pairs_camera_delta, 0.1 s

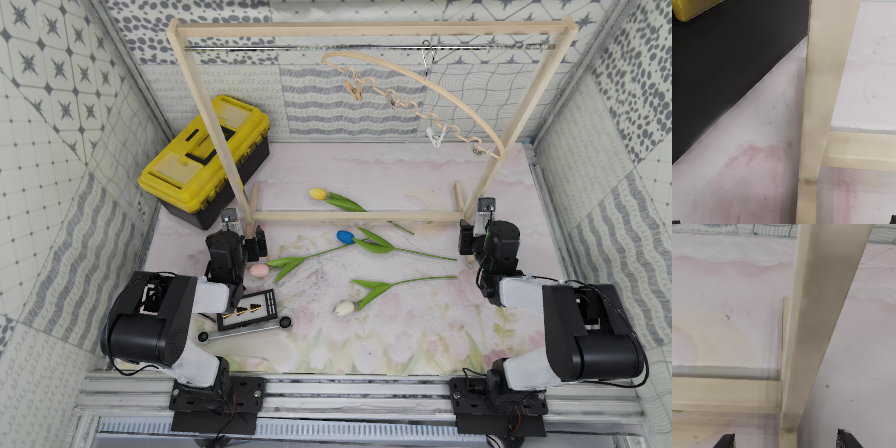R 346 -3 960, 3 -55 84, 100 -5 -7, 46. L -247 21 983, -9 -54 84, 100 -8 5, 92. Camera 921, -1 -51 -86

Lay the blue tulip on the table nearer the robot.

R: position x=-42 y=+3 z=-7 rotation rx=-9.3 ry=-0.4 rz=-20.2 grip=-8
